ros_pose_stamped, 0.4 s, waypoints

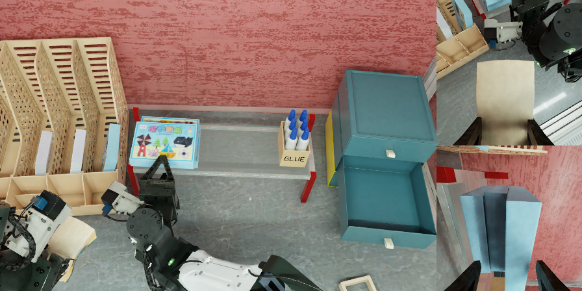R 438 90 182, 100 -4 -2, 2 4 100, 61. L 208 233 284, 50 -26 -83, -46 -89 0, 47. Camera -22 -14 925, 58 -1 -82, 2 -100 2
right_pose: {position: {x: 0.4384, y: 0.0897, z: 0.1822}, orientation: {x: 0.503, y: 0.506, z: 0.474, w: 0.516}}
right_gripper: {position: 0.0609}
left_pose: {position: {x: 0.2081, y: 0.2327, z: 0.2837}, orientation: {x: 0.929, y: -0.225, z: 0.285, w: 0.071}}
left_gripper: {position: 0.0472}

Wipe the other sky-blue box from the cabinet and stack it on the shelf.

right_pose: {position: {x: 0.4233, y: 0.0957, z: 0.1892}, orientation: {x: 0.500, y: 0.503, z: 0.487, w: 0.509}}
right_gripper: {position: 0.0136}
left_pose: {position: {x: 0.2085, y: 0.2326, z: 0.2840}, orientation: {x: 0.929, y: -0.226, z: 0.285, w: 0.071}}
left_gripper: {position: 0.0060}
